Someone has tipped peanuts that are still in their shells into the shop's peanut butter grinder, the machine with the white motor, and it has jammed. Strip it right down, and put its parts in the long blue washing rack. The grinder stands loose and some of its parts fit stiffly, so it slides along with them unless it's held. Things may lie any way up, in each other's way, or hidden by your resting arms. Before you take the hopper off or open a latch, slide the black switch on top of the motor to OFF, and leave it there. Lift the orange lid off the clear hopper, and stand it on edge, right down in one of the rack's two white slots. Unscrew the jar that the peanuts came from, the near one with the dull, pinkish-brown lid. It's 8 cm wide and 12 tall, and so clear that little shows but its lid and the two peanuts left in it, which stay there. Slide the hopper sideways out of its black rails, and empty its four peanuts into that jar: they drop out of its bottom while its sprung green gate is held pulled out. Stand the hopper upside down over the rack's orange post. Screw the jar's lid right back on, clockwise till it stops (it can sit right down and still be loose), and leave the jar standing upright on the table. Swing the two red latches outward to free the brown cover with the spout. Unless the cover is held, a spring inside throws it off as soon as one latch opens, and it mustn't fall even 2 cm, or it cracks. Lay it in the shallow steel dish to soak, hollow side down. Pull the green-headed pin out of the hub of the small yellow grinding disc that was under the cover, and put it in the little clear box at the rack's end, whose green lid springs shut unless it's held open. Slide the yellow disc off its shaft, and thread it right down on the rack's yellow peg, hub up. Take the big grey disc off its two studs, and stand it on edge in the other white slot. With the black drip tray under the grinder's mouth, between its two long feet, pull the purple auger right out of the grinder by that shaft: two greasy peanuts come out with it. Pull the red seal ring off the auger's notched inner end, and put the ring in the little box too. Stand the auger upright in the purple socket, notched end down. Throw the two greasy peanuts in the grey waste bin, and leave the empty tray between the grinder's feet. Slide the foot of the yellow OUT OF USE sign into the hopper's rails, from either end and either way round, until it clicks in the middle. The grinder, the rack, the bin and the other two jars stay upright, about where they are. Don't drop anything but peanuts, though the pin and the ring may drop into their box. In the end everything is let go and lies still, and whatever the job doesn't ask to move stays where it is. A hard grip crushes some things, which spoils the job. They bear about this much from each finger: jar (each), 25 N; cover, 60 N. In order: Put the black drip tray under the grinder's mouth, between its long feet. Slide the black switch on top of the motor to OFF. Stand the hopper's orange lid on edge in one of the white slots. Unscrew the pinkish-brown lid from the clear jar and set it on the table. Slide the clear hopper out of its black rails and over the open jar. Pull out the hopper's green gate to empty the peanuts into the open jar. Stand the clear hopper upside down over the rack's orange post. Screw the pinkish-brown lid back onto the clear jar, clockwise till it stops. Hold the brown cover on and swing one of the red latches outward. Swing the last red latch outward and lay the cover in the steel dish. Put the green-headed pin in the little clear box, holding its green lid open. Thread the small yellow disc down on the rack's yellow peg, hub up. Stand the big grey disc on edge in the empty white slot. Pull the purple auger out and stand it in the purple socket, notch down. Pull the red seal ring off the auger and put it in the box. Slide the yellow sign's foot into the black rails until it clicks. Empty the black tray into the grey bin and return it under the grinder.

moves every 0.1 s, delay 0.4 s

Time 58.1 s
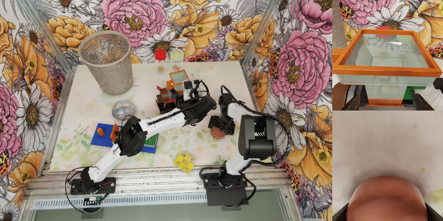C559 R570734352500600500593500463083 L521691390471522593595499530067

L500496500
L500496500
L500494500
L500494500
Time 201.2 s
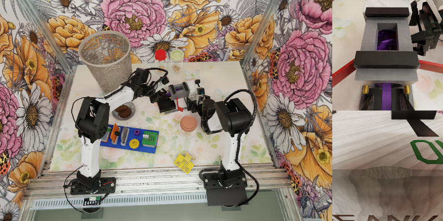C559 R541726404473528592596504527085 L502709396577559522528500404033

L499501500500500500467
L499501500500500500486
L499500499500500500491
L499500499500500500491
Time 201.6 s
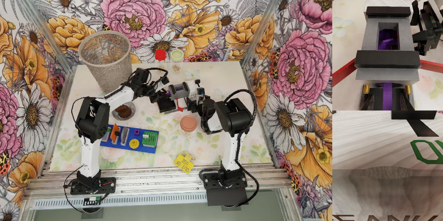C559 R541726404473528592596504527085 L502709396577559523528500404024

L500500499500500500491
R504536485485501497490 L499500500
R508573469470501494490 L499500499
R518595454460504491490 L488510499496497504491
R528615439451507488490 L478519499492495508491
R532610443454509488490 L470526497487493510491
R534606446456511488490 L462533495481491512491
R536606446456512488490 L460533497481491512491
R538606447456512488490 L457535499480490512491
R538606447456513487490 L457534501486489513491
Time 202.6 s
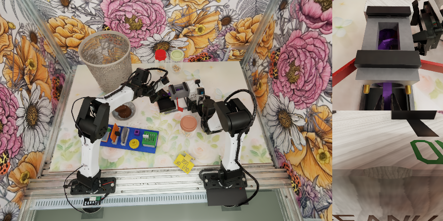C559 R541726404473528592596504527085 L502709396577559522528500404010

R538606447456513487490 L457534503493489515491
R539606447456513487490 L457536500495488516491
R539606447456513487490 L456538497496488517491
R539606447456513487490 L457536496490489515491
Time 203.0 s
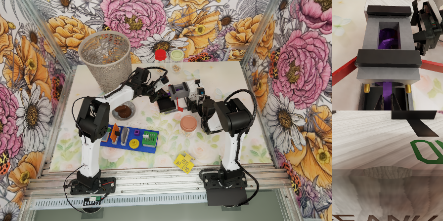C559 R541726404473528592596504527085 L502709396578560520527497404010

R539606447456513487490 L458535496483491513491
R524568468473508492490 L459522495488496508491
R509530489489503497490 L462510494496500503491
R503513495496501499490 L464505491500501502491
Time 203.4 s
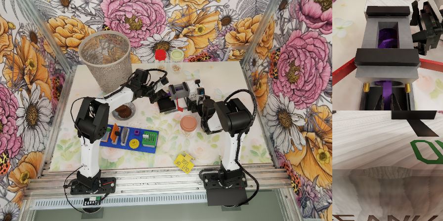C559 R541726404473528592596504527085 L502709396577558524529502404010

R497496501502499500490 L464499488501501502491
R497498500 L470500490
L483499492499499503491
L490499495500499503491
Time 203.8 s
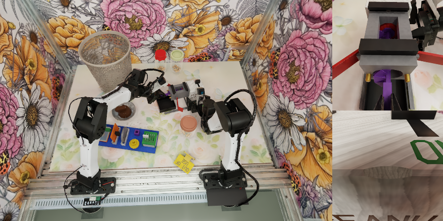C559 R541726404473528592596504527085 L498709395579557522527500404010

L491499496500499503491
L491499496499499503491
L491499496499499503491
L492499496499499503491
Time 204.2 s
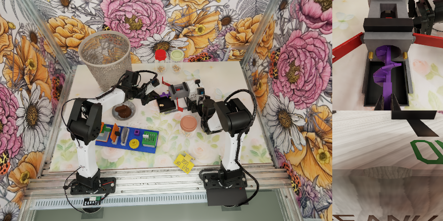C559 R541726404473528592596504527085 L492709394579557522527500404010

L495499497
L498500498
hold
hold
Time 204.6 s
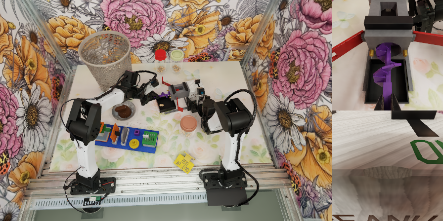C559 R541726404473528592596504527085 L490709393578558523527501404010

hold
L494498502509500502491
L488496505519500504491
L483495504524500505491
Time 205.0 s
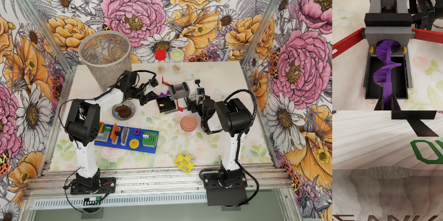C559 R541726404473528592596504527085 L489709393577559523528501404010

L482495505526500505491
L483495505527501505491
L484493505528500505491
L484493504527501505491
L484493503526501505491
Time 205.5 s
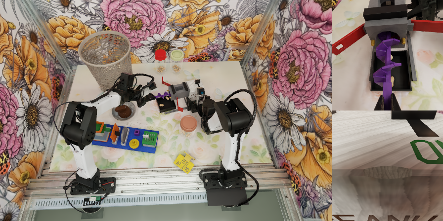C559 R541726404473528592596504527085 L485709391575559531527515405010

L484495501521501503491
L484497498516501502491
L486493500511501500491
L489489502508501499491
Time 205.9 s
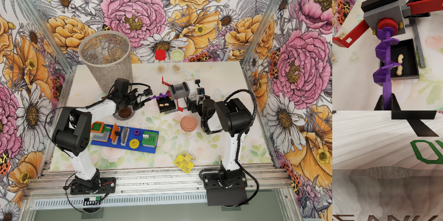C559 R541726404473528592596504527085 L479709389571556543526537411010

L496484506508502497491
L501483506507502496491
L505485504506503496491
L507486503506503496491
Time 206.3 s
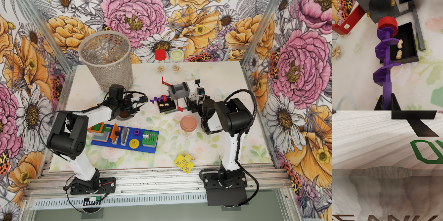C559 R541726404473528592596504527085 L472713386567556548524545414010

L507486503506503496491
L507485503505503496491
L507485504505503496491
L506487504505502496491
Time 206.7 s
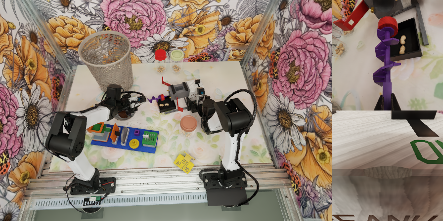C559 R541726404473528592596504527085 L470712387566556550524547415010

L505490504504501497491
L503493503503501498491
L502497501
hold
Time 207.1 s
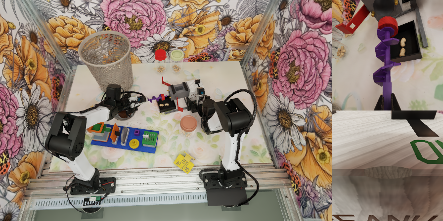C559 R541726404473528592596504527085 L470711387568554550523548416010

hold
hold
hold
R500500500500500500514 L495496494497500501491
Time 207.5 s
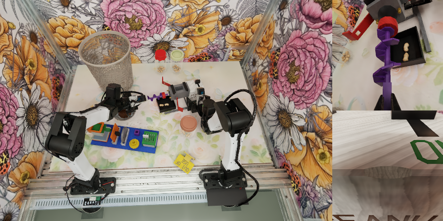C559 R541726404473528592596504527085 L471709388570550551523551417010

R500500500500500500512 L491492488494500502491
R500500500500500500509 L485483472493501503491
R501503499 L480477460492501504491
R503501491 L478477445493502504491
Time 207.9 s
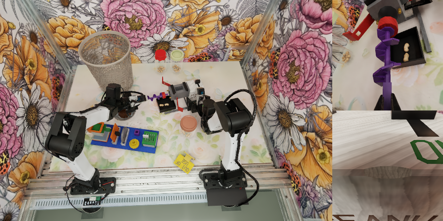C559 R541726404473528592596504527086 L471709388570550551523551417010

R505498483 L477484434492502504491
R507496472497500499500 L479496433491503503491
R509491464497500499500 L481501440491502503491
R514488469496498496463 L485504451493502502491
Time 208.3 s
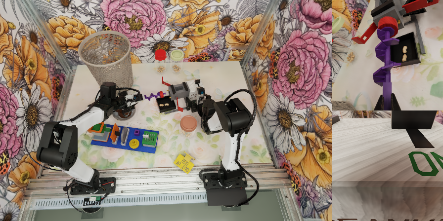C559 R541725404473526593596504527095 L468698381570550551523551417010

R518493474493496494463 L488506458494501502491
R519497483490495495480 L491508469494501502491
R518502485487495498500 L493510477494501502491
R509505485484493503500 L495513486494500502491
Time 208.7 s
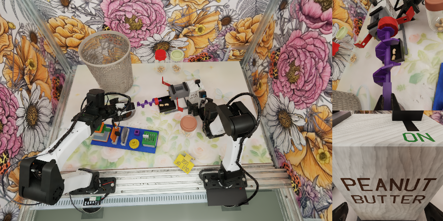C559 R543724397473528592596504527087 L463688363570549551522553418010

R504503485483492507500 L496515492494500502491
R498497484481491511500 L497516495494500502491
R496493481478490514500 L497515496494500502491
R490488474475487516500 L498515496495500502491
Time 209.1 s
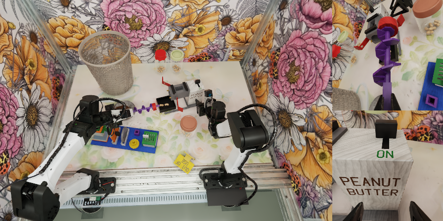C559 R550718394473532591596502528058 L461684355571548551521554419010

R485487468472485517500 L498514496495500502491
R474485460472478514500 L498513497495500502491
R466483454473472511500 L498509499497500501491
R456483450478465506500 L499506500
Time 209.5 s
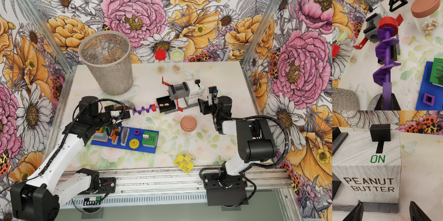C559 R551713392465540584594512533058 L460685354571549551521554418010

R451482447484459501500 L500503500
R448484448491455499500
R446485450496453498500
R448490453500454498500
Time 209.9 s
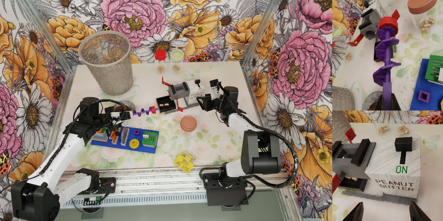C559 R546703386446550568584528546058 L460688353570551549521551416010

R450493456502455498500
R451493458505456500500
R452491462508456502500
R454491465508459504500
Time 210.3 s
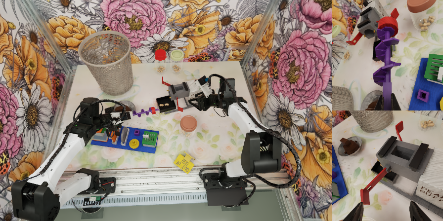C559 R530695376425554537557526578058 L460688353570552549521550416010

R455491467508462505500
R459492470507468505500
R462492472506472506500
R468493476504478505500
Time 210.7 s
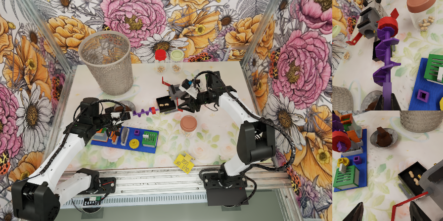C559 R515693370417555508519514597058 L460688353570552548521550416010

R472493479501482505500
R480494481498487504500
R485495483496491504500
R493495485494494503500
